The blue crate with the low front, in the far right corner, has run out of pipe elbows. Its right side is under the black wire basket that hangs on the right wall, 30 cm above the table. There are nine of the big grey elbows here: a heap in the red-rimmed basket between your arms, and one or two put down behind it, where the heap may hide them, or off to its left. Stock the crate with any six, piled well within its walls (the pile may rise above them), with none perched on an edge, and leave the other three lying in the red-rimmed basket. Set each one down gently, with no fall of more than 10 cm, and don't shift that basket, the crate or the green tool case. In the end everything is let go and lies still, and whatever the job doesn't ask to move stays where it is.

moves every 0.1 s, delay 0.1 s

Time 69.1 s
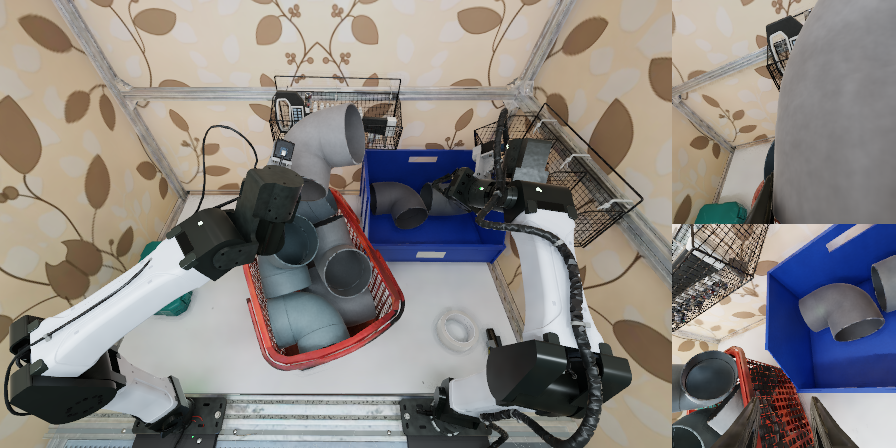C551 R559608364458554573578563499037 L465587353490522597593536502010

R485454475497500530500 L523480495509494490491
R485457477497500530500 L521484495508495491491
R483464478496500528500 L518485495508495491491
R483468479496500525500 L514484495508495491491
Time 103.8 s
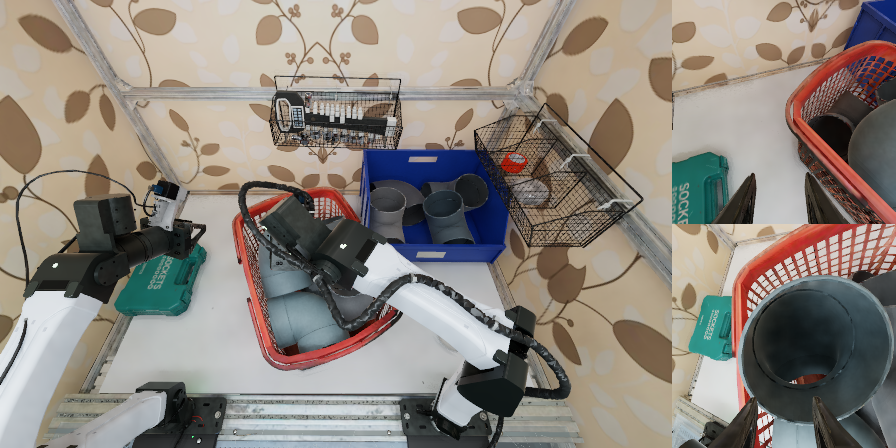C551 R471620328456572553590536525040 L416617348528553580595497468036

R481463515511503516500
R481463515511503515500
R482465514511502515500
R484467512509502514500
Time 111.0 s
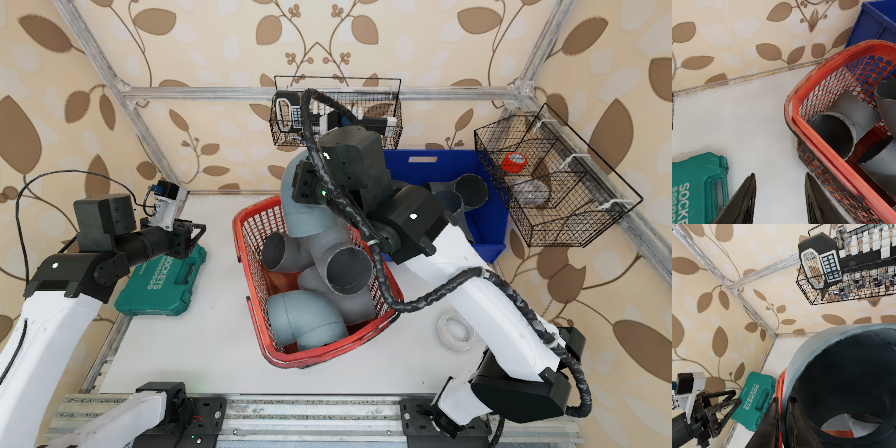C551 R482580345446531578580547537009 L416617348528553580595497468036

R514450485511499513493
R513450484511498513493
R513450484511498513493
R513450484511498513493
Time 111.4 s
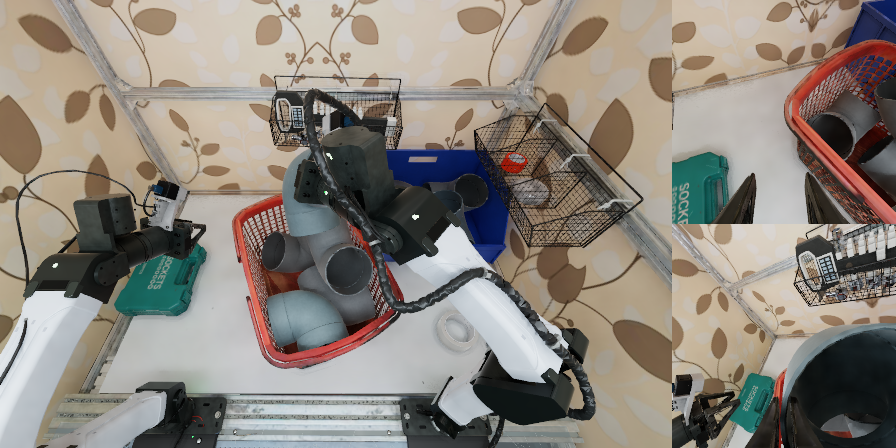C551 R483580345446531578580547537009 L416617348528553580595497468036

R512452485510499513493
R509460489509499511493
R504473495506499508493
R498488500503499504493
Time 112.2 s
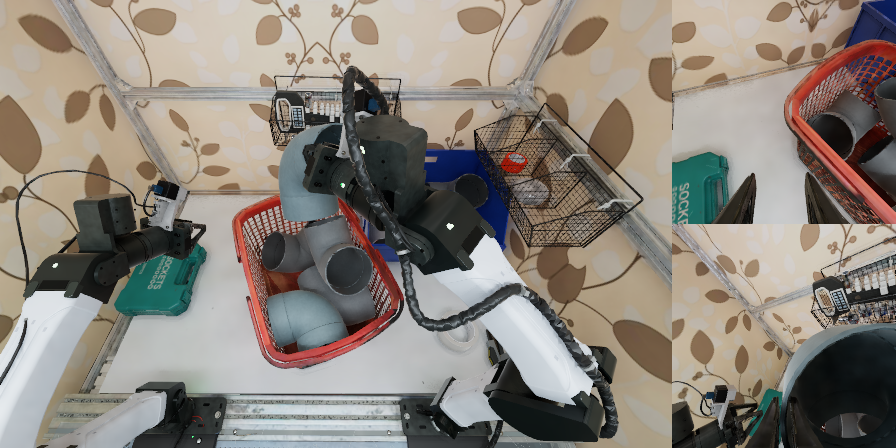C551 R487567341442516580574552543009 L416617348528553580595497468036

R497504503
R498503502
R499503501
hold
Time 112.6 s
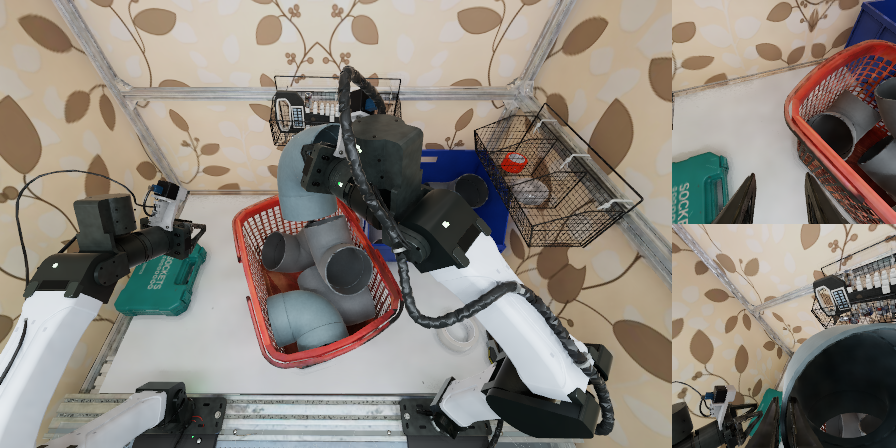C551 R486567342442516580574552543009 L416617348528553580595497468036

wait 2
R514502506501507500493
R527503513503514500493
R539504517505520500493
R549503518506524500493
R553500515508525500493
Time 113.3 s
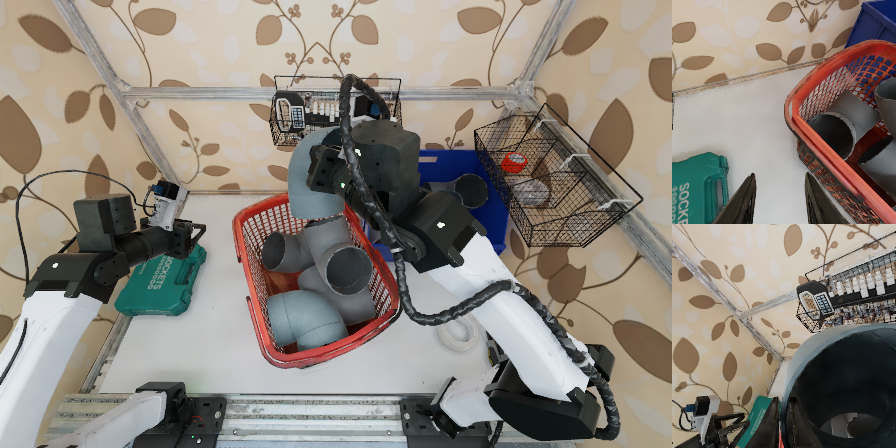C551 R490571346451517585579551535009 L416617348528553580595497468036

R554497513509524500493
R553500513508524500493
R551503513507524499493
R548508514505524498493
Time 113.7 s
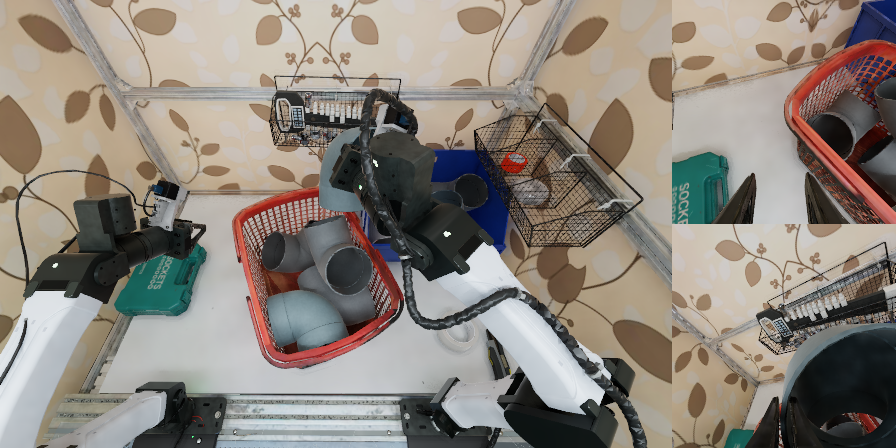C551 R504573351472512595585549519009 L416617348528553580595497468036

R546512514504524497493
R546515514503524497493
R546517513503524496493
R546518511502524497493
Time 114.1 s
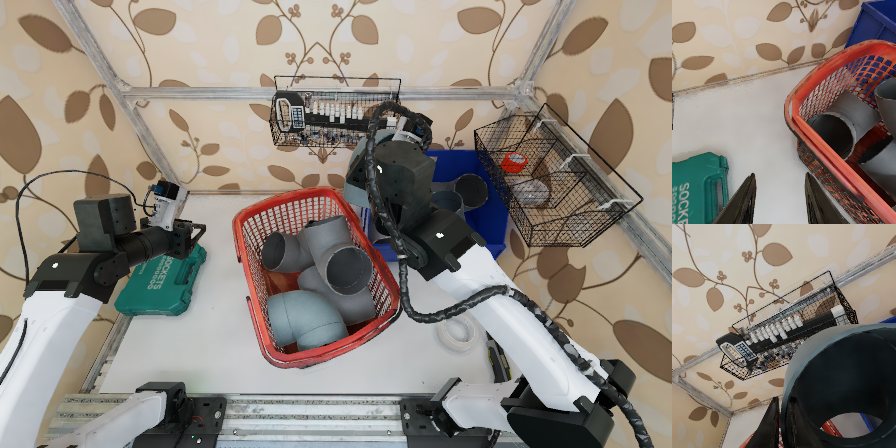C551 R515578357494510599588548501009 L416617348528553580595497468036

R545518510502524497493
R545519509502523497493
R544522510501523497493
R542525512500522498493
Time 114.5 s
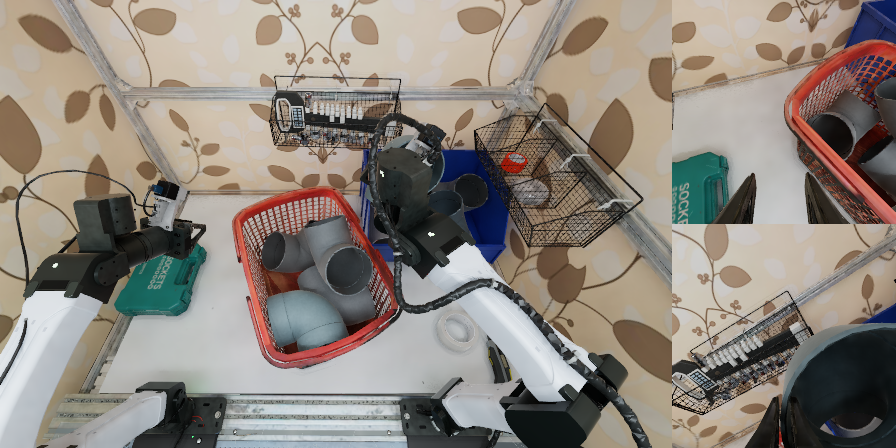C551 R527584362515508598586547483009 L416617348528553580595497468036

R540527513499522498493
R537529519499519501493
R534532523499516503493
R531527527502512507493
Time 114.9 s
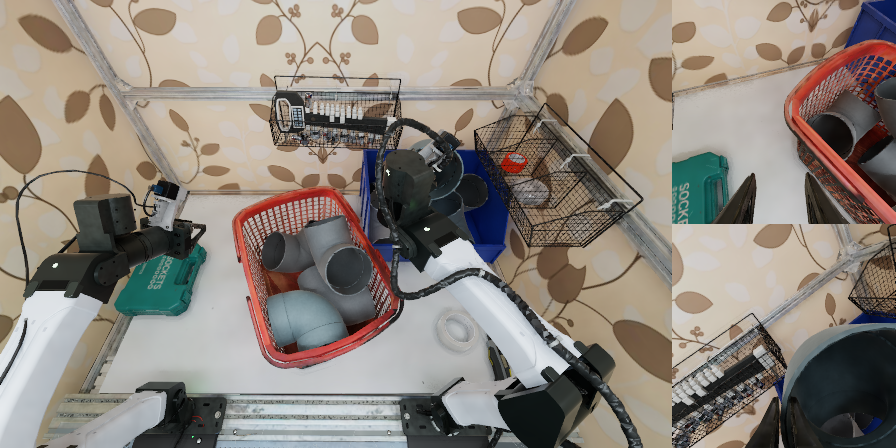C551 R539588368535506594580549467009 L416617348528553580595497468036

R529520530506508510493
R526512532511504512493
R523507534515500514493
R518507534518497514493
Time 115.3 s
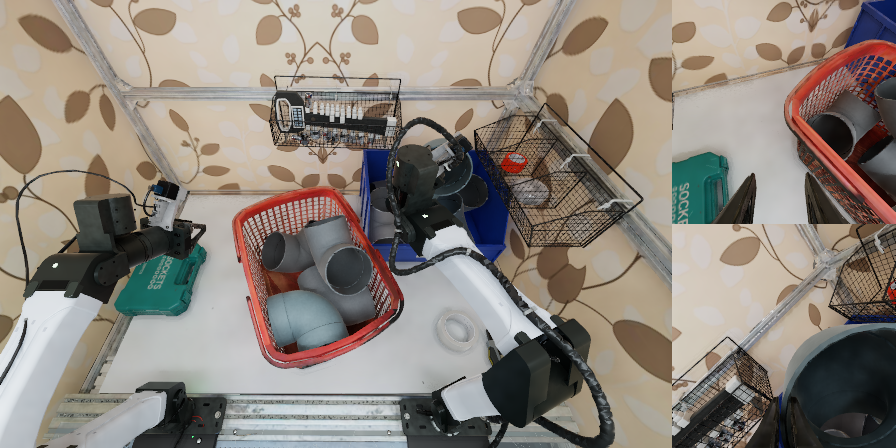C551 R550592378545502589571560463009 L416617348528553580595497468036

R515509534520496514493
R513516531520495513493
R513521528519495512493
R513524522519494510493
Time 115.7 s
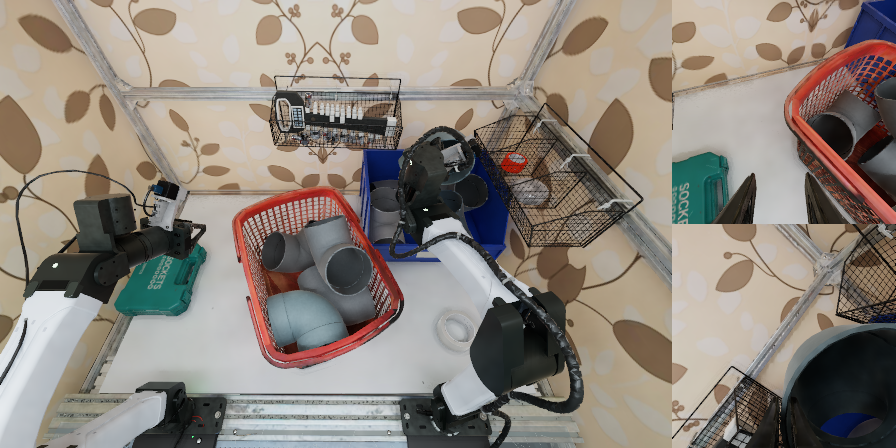C551 R558594388547490588562575475009 L416617348528553580595497468036

R513523517520494509493
R513523511520494508493
R513522507520494508493
R513525503518494507493
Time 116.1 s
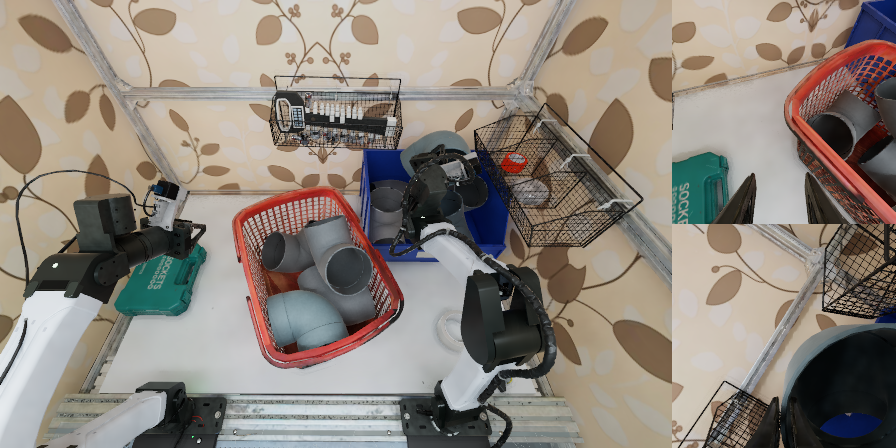C551 R565604394547480586555583489009 L416617348528553580595497468036

R513528501515494506493
R511532499511495504493
R508532499507495502493
R503525498505495501493
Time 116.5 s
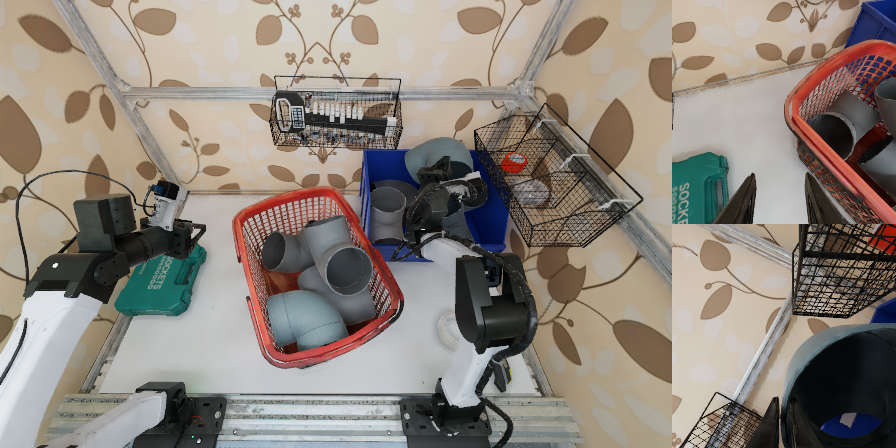C551 R571614395548473583551586499009 L416617348528553580595497468036

R501521499502495501493
R499518499501496501493
R499518499500496500493
R499521500498496500493
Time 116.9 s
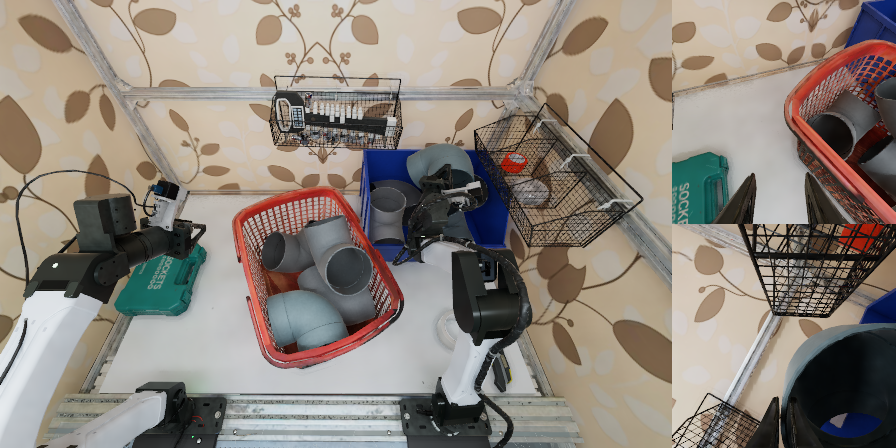C551 R573619395549471582550587502009 L416617348528553580595497468036

R499523501497496500493
R499522501497497500493
R498520501497496499493
R497520501497496499493
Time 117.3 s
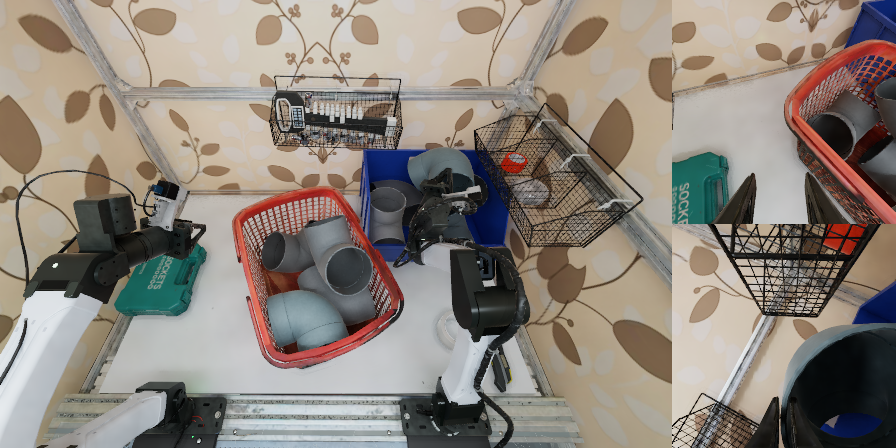C551 R575622395549471582550587501009 L416617348528553580595497468036

R497520500497496499493
R497518500498497500493
R496516500498496500493
R496513501498496500493
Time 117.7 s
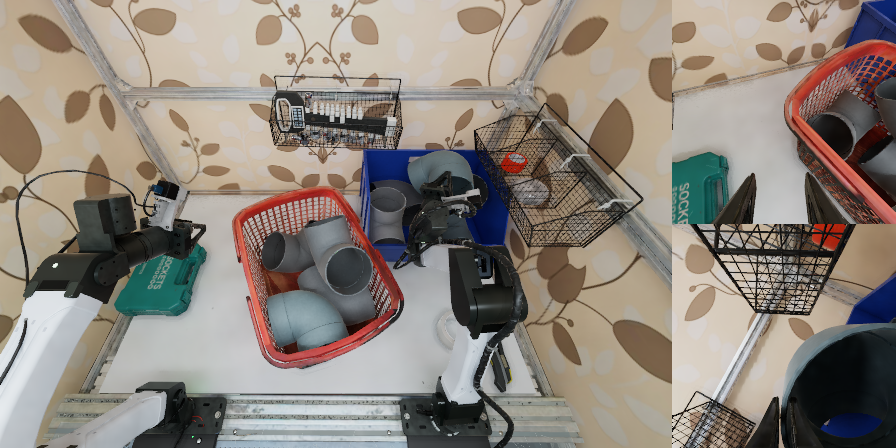C551 R575625395549471582550587501009 L416617348528553580595497468036

R496511500498497500540
R496511500497497499540
R496514501496497499540
R497522504491498499515
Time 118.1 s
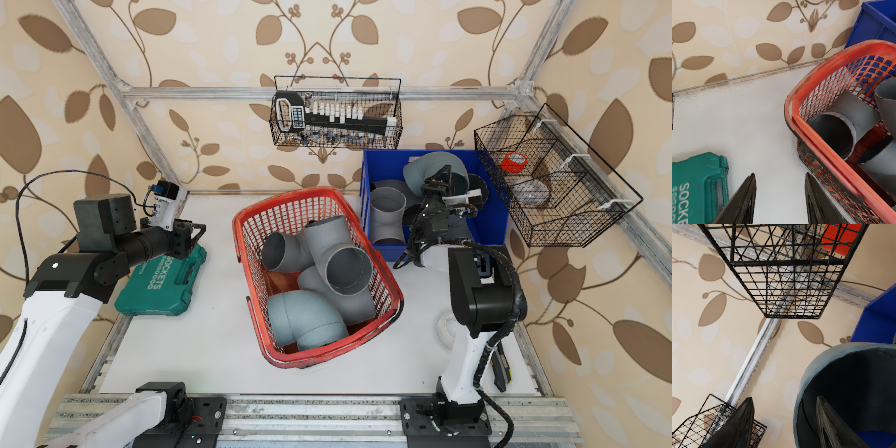C551 R575622394548466581549587508049 L416617348528553580595497468036

R498526505489499499508
R499524505489499499500
R500520505491500499500
R500515505493500500500
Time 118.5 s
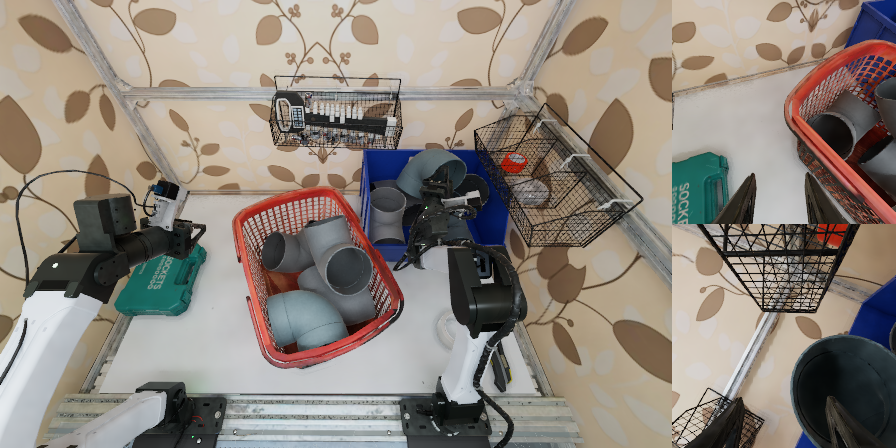C551 R574625394546468583550587505060 L416617348528553580595497468036

R501509503495501500500
R501506502
R501502501
hold
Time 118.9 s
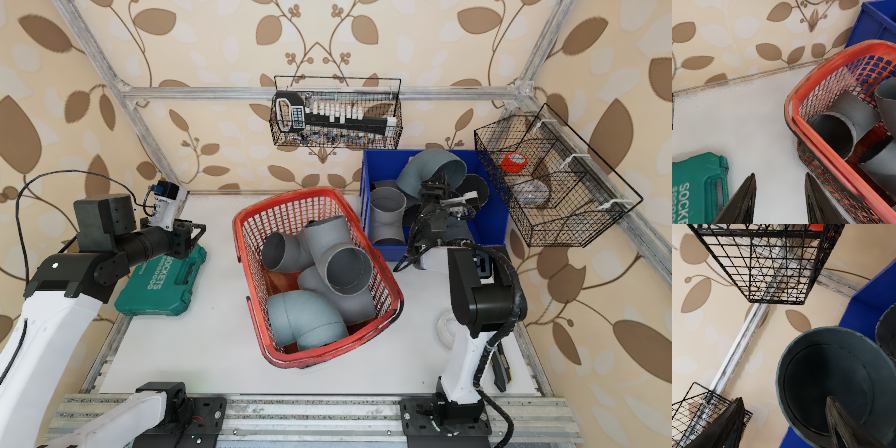C551 R574628395546473585550587501060 L416617348528553580595497468036

R501498499
R501498499
R501497499
R501498499
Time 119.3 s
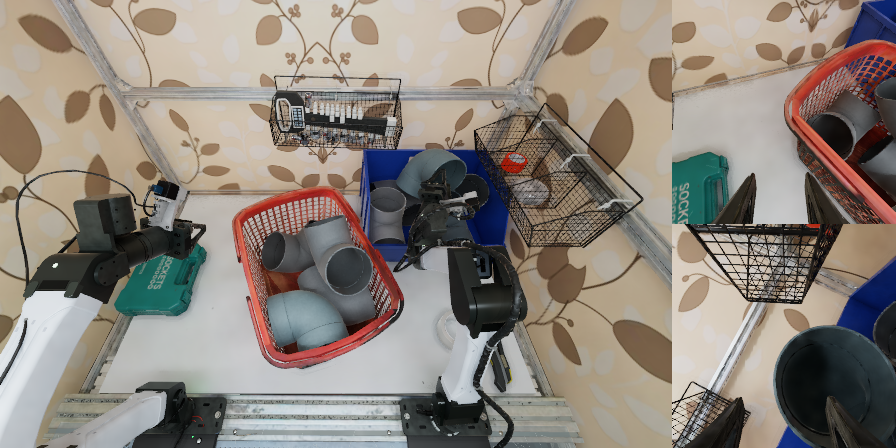C551 R574628395546474585550587500060 L416617348528553580595497468036

R500498499
R500497499
R500497500
R500497500
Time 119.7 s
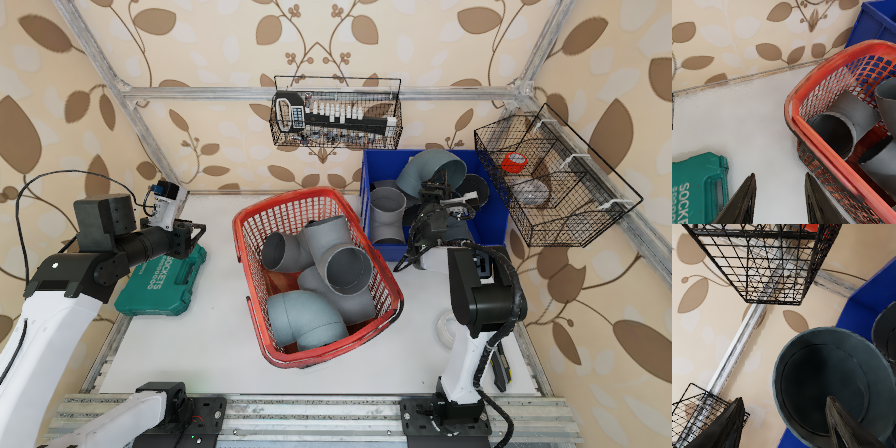C551 R574629395547474584550587500060 L416617348528553580595497468036

R500497500
R499497500
R492503495495496502477
R484509490488493504477
R479515484482491506486
R473516481479489507500
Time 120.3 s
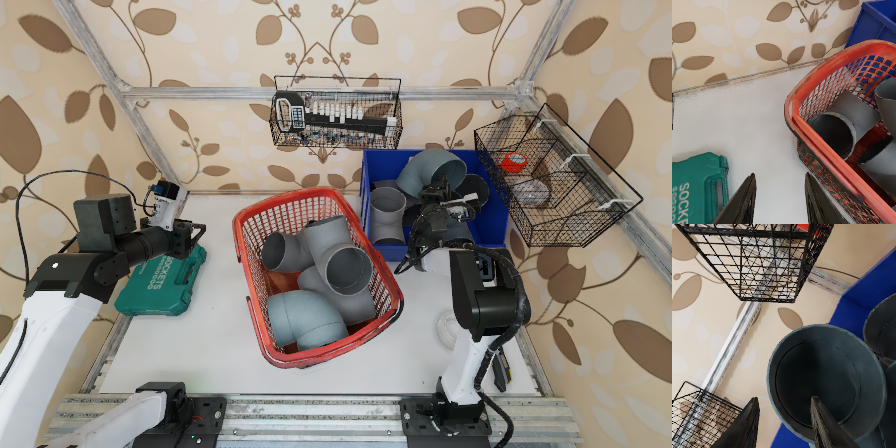C551 R574630393546479586548588495038 L416617348528553580595497468036

R468516479479487507500
R467520476478486508500
R467520472478486508500
R466518470479487508500
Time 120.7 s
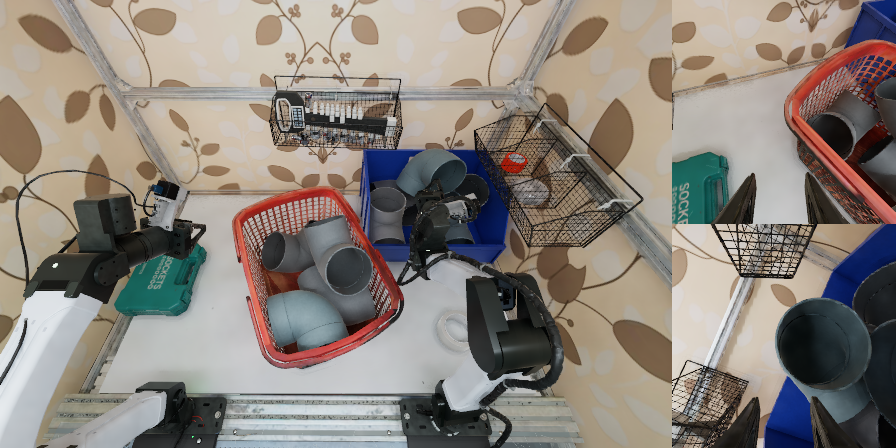C551 R566628385538495593543589487037 L416617348528553580595497468036

R466516469480487508500
R467518468479487509500
R468519466479487509500
R468519464478488509500
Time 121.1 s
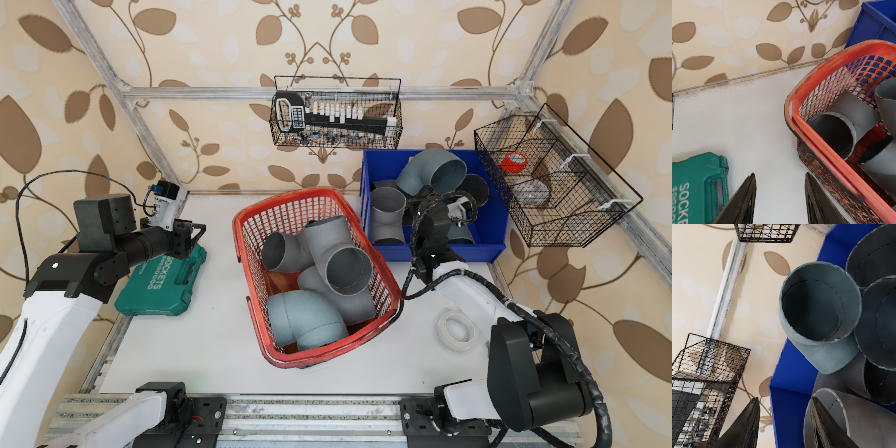C551 R557626376526511596538590480037 L416617348528553580595497468036

R467517464479488509500
R467513463479488509500
R468506464481488509500
R468501463482488510500
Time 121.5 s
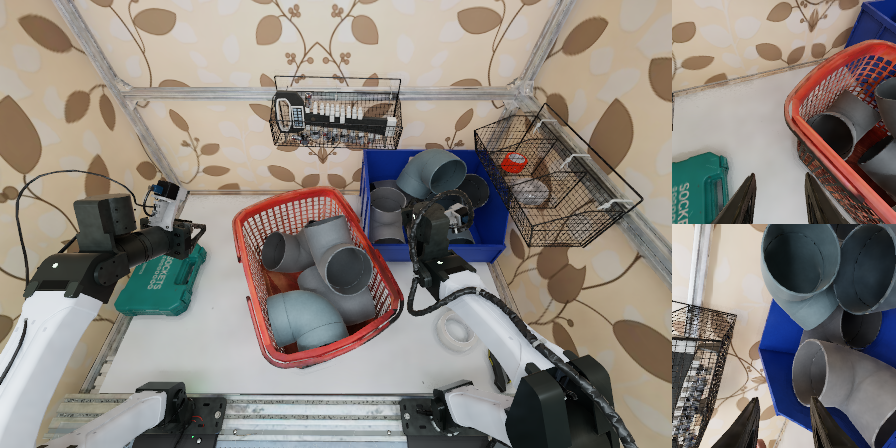C551 R547628366512529595534589469037 L416617348528553580595497468036

R468500462482488510500
R468501461482488510500
R468501460482488509500
R468501460482488509500
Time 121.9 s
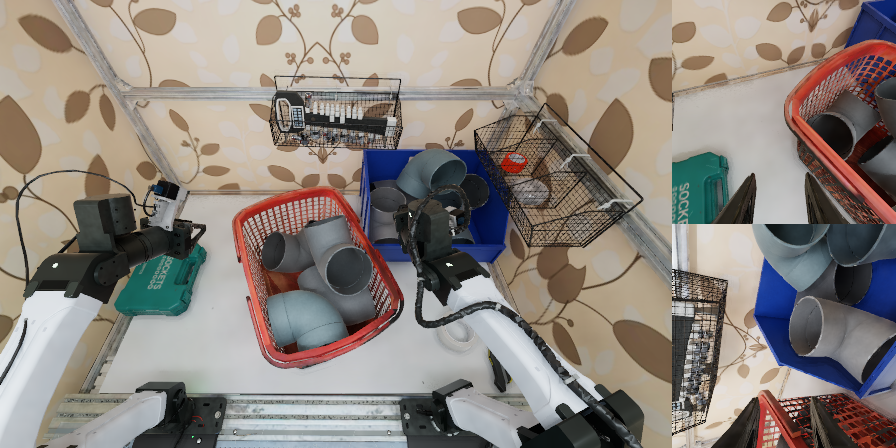C551 R537624357497542591531587461037 L416617348528553580595497468036

R468500459482488510500
R469499459482488510500
R468499459482488510500
R468498460482487510500
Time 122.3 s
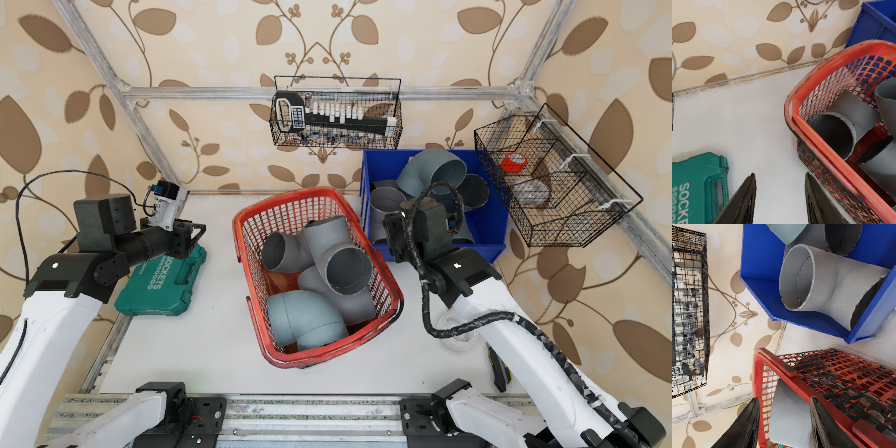C551 R527622347482553583528584453037 L416617348528553580595497468036

R466499462483487510500
R465500464483487510500
R464505468484488509500
R466507474485490507500
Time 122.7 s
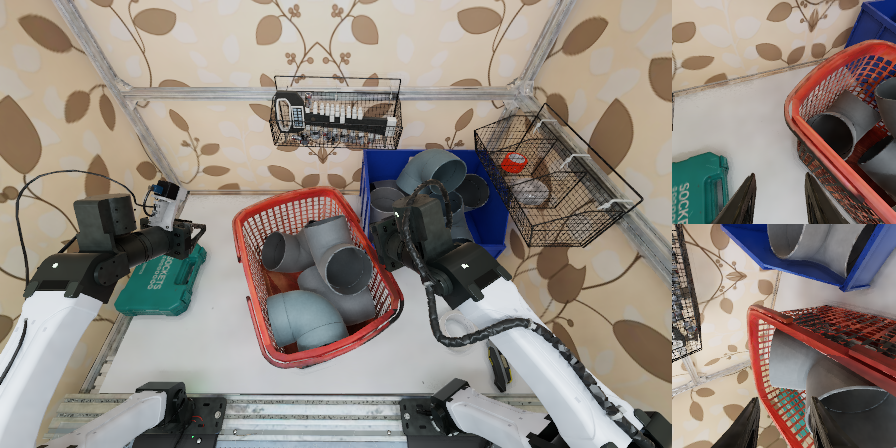C551 R517618338465559572527580447037 L416617348528553580595497468036

R471509479487492506500
R481507486490495504500
R486507489493497503500
R488507492494497502500
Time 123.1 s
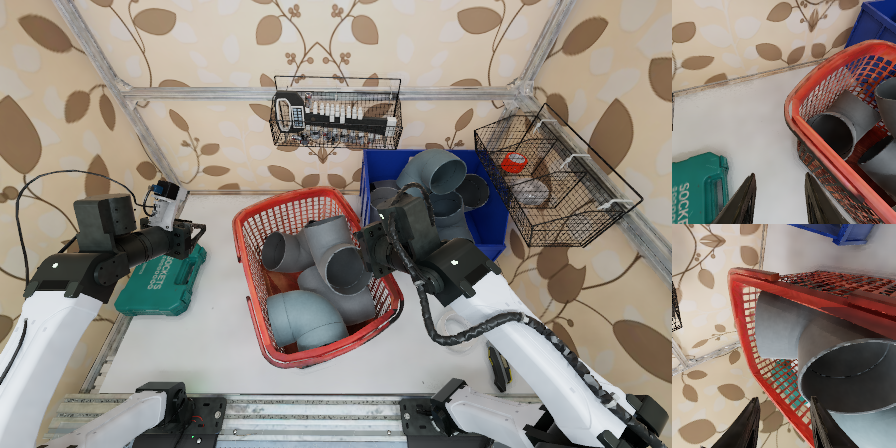C551 R509619333456564563527576441037 L416617348528553580595497468036

R487508492495497502500
R488509494495498501500
R488509494496498501500
R489509495496498501500
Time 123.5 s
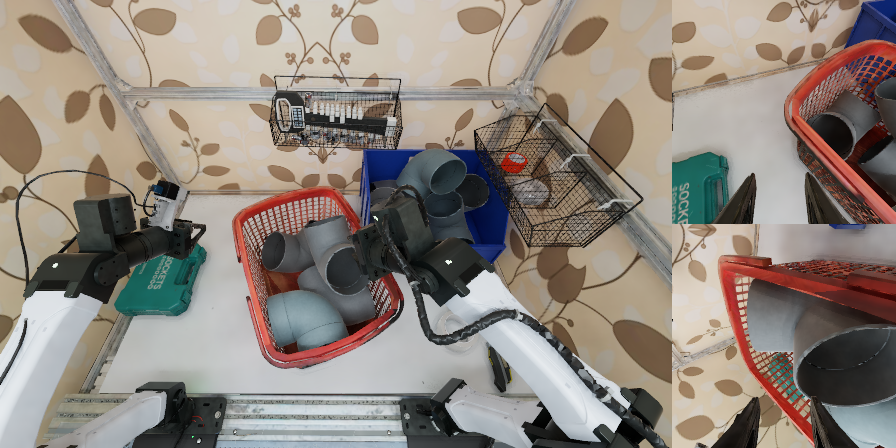C551 R506621332454565560528575440037 L416617348528553580595497468036

R489509496496498501500
R490509496496498501500
R492508497497499501500
R494506497
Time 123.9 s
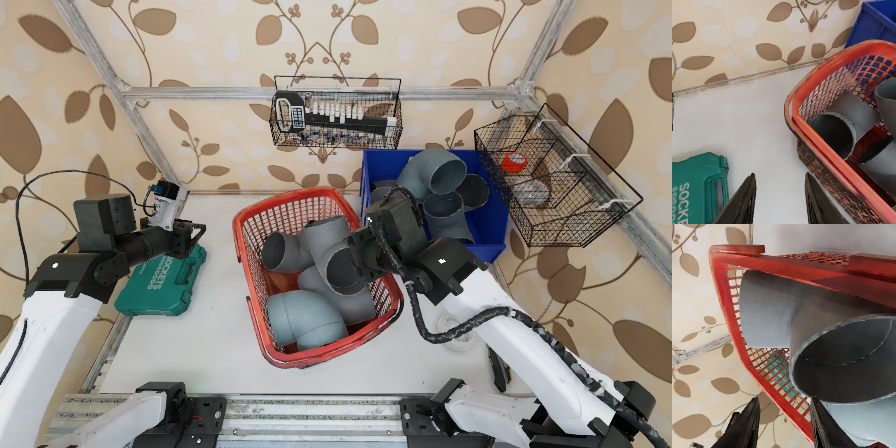C551 R504622331453566558528574439037 L416617348528553580595497468036

R496505497
R496506497
R497506497
R497506497
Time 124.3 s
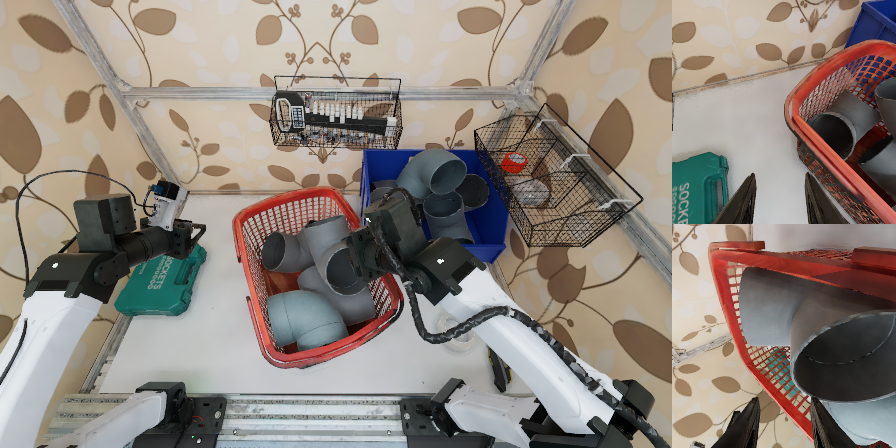C551 R503622331452566558528574439037 L416617348528553580595497468036

R498506498
R499505499
R499503499
hold
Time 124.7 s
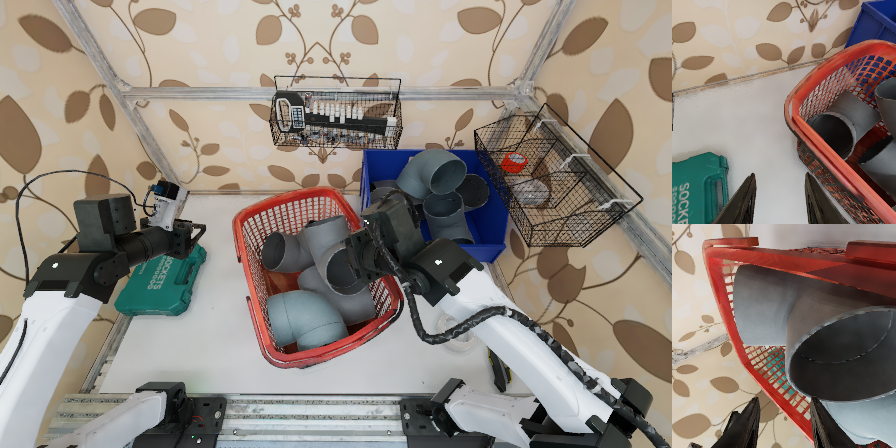C551 R503623331452567557528573438037 L416617348528553580595497468036

hold
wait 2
R495508510
R490516521502500501500
R487523524501501500500
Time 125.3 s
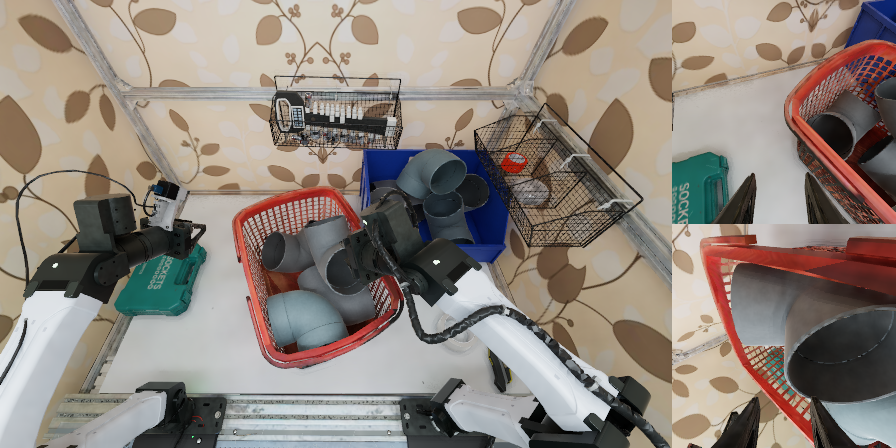C551 R502625331452567556528573437037 L416617348528553580595497468036

R488524523500501499500
R491515520
R495510517
R499505512
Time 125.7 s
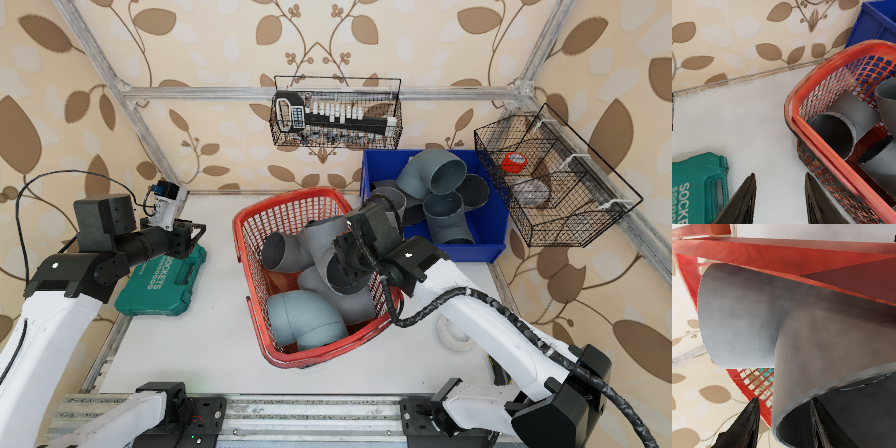C551 R497634337453569555529571436037 L416617348528553580595497468036

R501501508
R502497506502500500463
R503498505501500499463
R503499504501500499484
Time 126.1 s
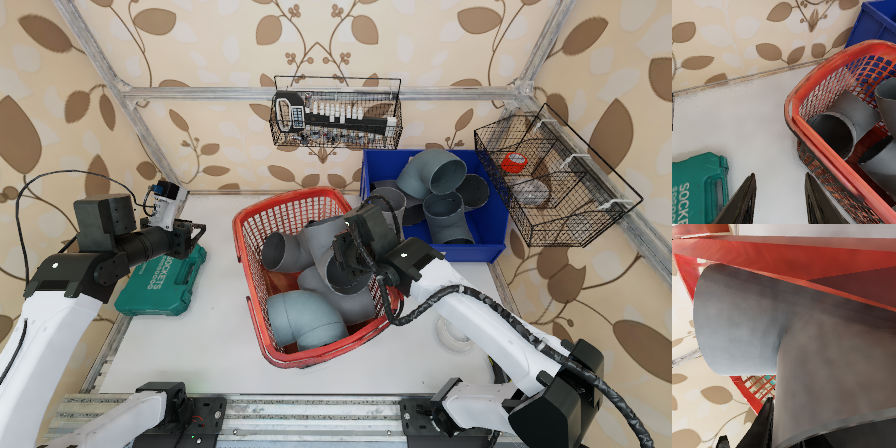C551 R496634338452568556528572437013 L416617348528553580595497468036

R504500503499501499492
R504500502499501499492
R504500502499501499492
R503490502
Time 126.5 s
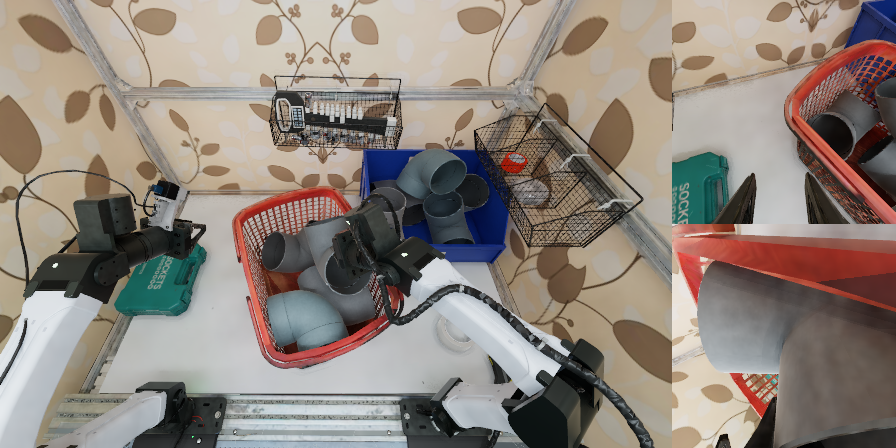C551 R496634339451567556529572437010 L416617348528553580595497468036

R503480502
R504467499499503497492
R505455497499505496492
R502441499503506496492
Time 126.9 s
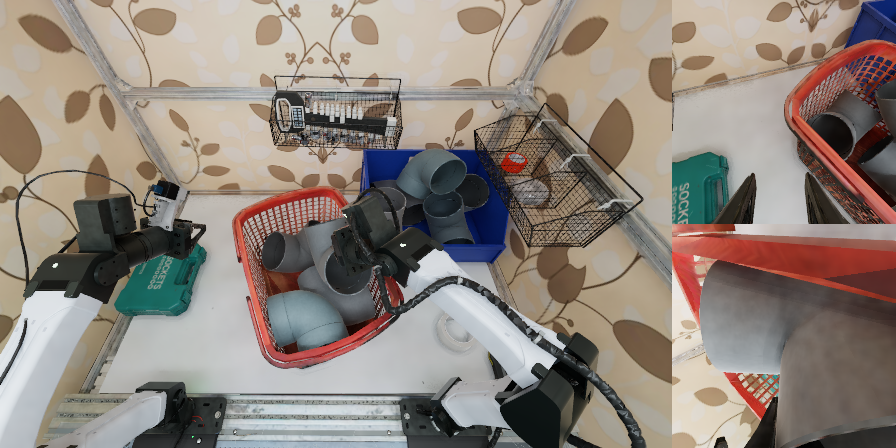C551 R496632339454572551532567433009 L416617348528553580595497468036

R499433502506506496493
R496431505510506496493
R494432506512505496493
R503436508516505492493
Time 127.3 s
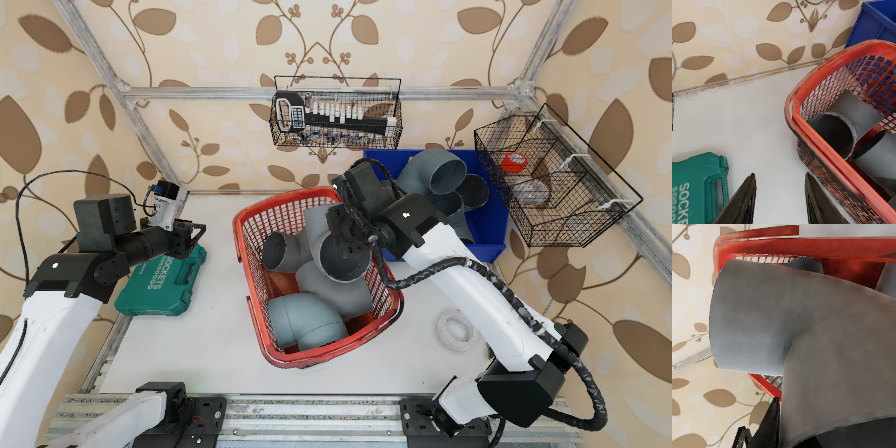C551 R495615340460574554532567433008 L416617348528553580595497468036

R513438511519505488493
R516454508516505490493
R514469505512503493493
R508483500508501496493
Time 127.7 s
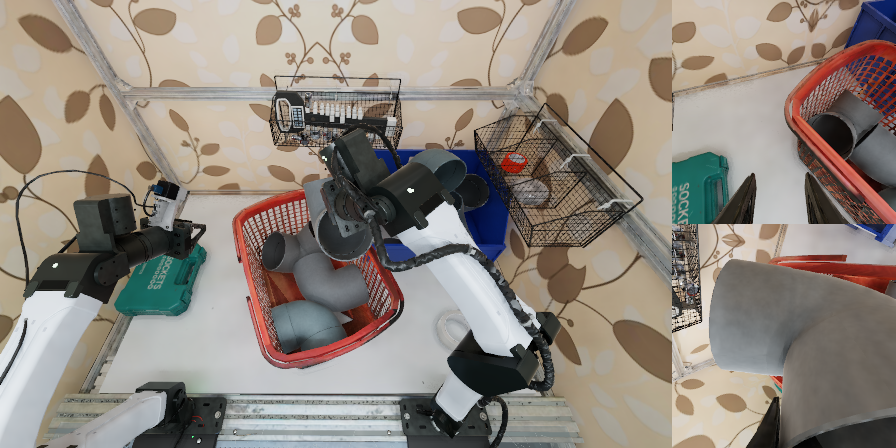C551 R496601343469571563536571439008 L416617348528553580595497468036

R503486499507500499493
R499482501508500501493
R498480502509500502493
R498480502509500503493
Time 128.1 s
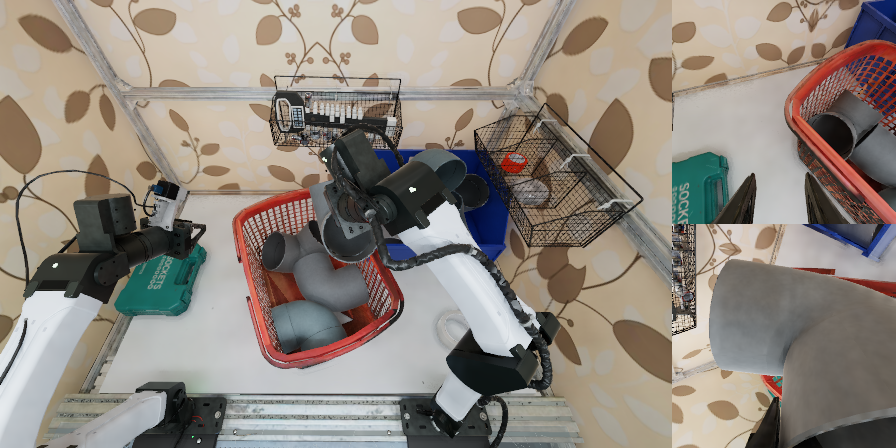C551 R498602343473573563539568438008 L416617348528553580595497468036

R498481503508500504493
R499483502506500504493
R501486500505500503493
R502489498503500502493
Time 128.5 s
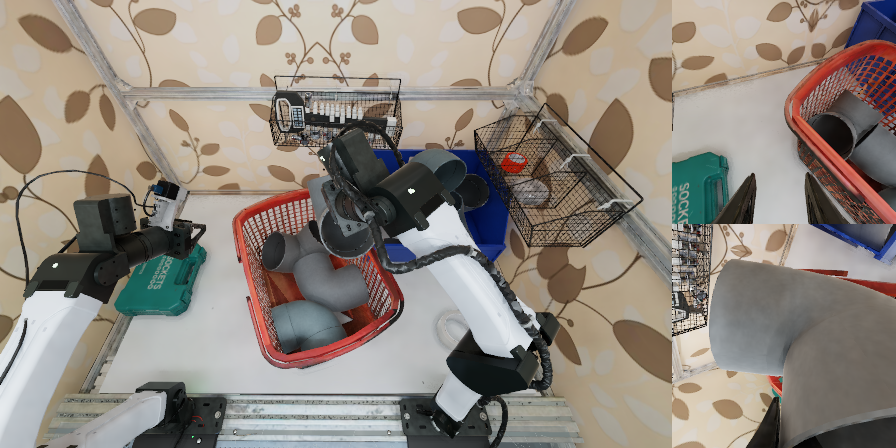C551 R497600344472569566539571442008 L416617348528553580595497468036

R502492497
R501497498
hold
R499503500
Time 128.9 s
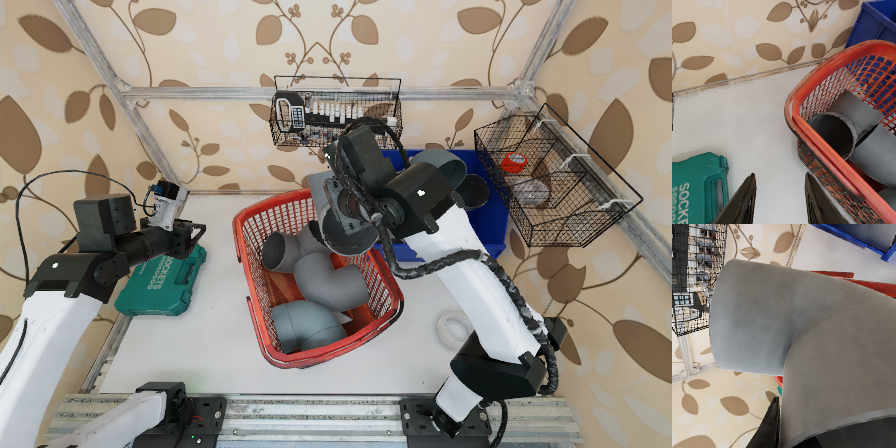C551 R497597343471567569537574444008 L416617348528553580595497468036

R499503500
R499503500
R499503500
R499503500
R499503500
R499503500
R499503500
R511501505501502493493
R523499509503505486493
R535500514504508479493
R544504518504511474493
R548513521501513472493
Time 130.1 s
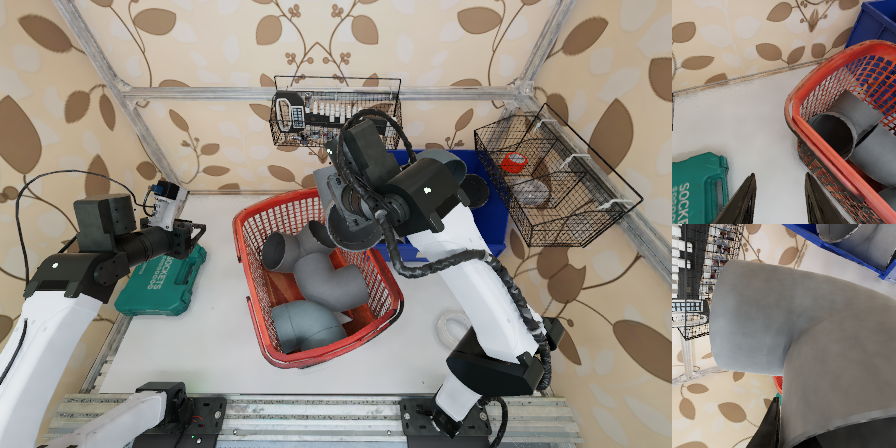C551 R501594344478565572542574447008 L416617348528553580595497468036

R551519524499515470493
R549524524497516471493
R547527524495516472493
R545530523494516472493
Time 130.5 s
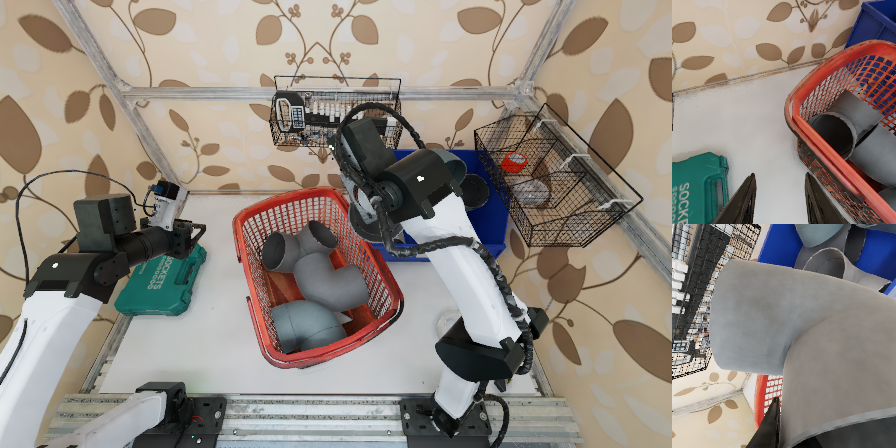C551 R512597351501567575550564442008 L416617348528553580595497468036

R545531522494516472493
R543531522494515472493
R543532523494514471493
R539533527493513470493
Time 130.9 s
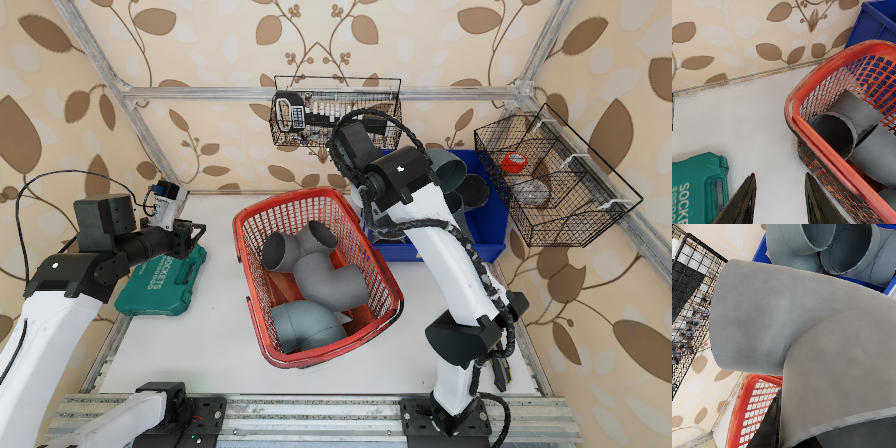C551 R521604358523567571553552433008 L416617348528553580595497468036

R536534530493512469493
R531532533495509470493
R528528533496507471493
R525523534498504472493
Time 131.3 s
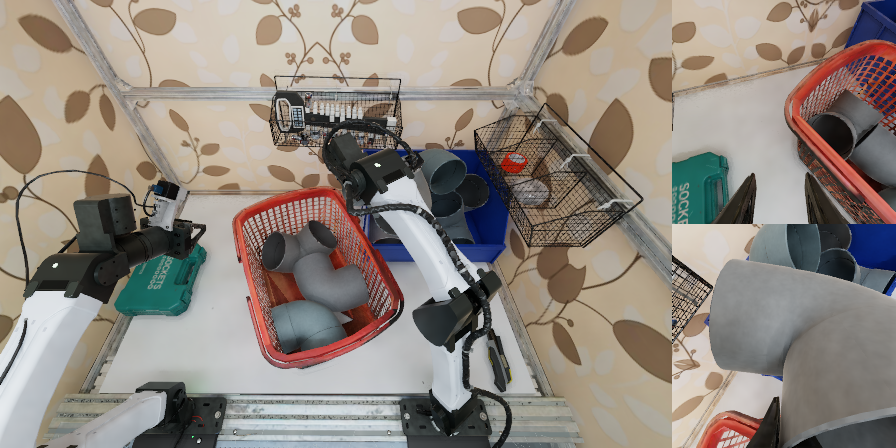C551 R527615368542563565557537427008 L416617348528553580595497468036

R522522536498503473493
R518524537497500473493
R515525538496498474493
R513527536494495474493
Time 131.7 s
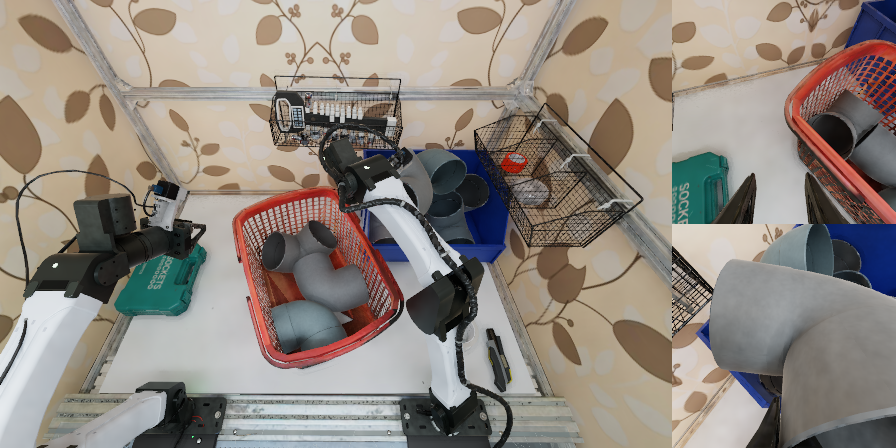C551 R529622379551555566563528428008 L416617348528553580595497468036

R512527532493494475493
R513522524493496478493
R512520520493498481493
R507520520494497485493
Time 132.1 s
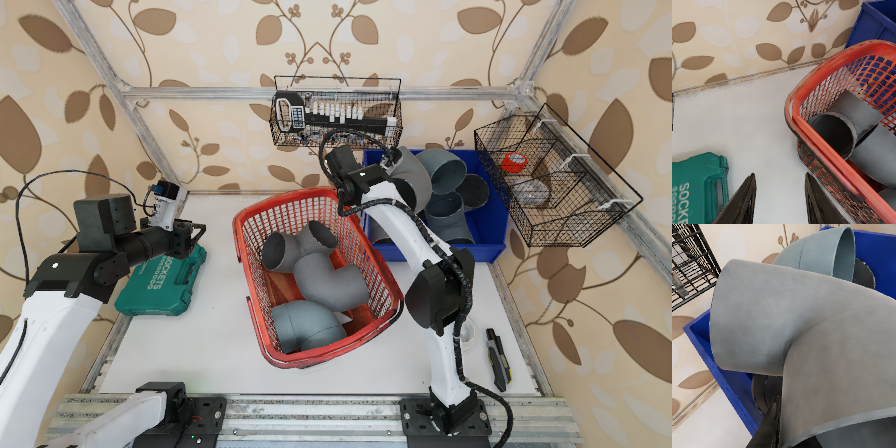C551 R532628387555550567571514431008 L416617348528553580595497468036

R502521519494496488493
R498520518494495490493
R496518516495495493493
R494519517496495494493
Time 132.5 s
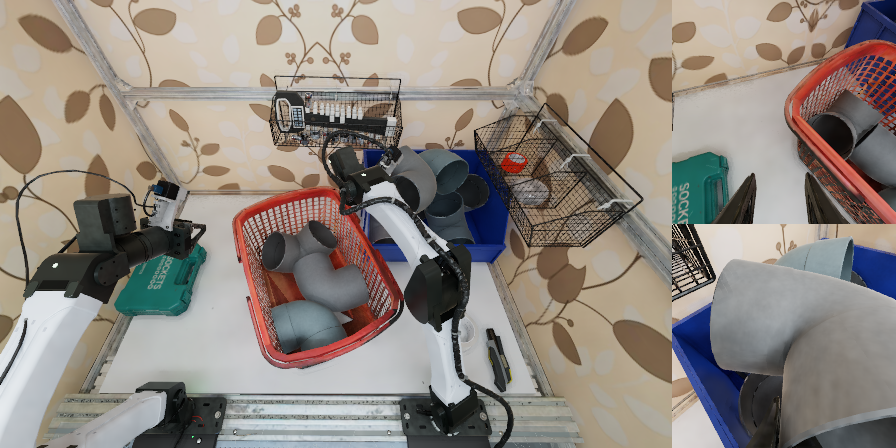C551 R534631390558547566573505432008 L416617348528553580595497468036

R497518514497497495493
R502516509496499495493
R504517507496501495493
R505518507496501495493
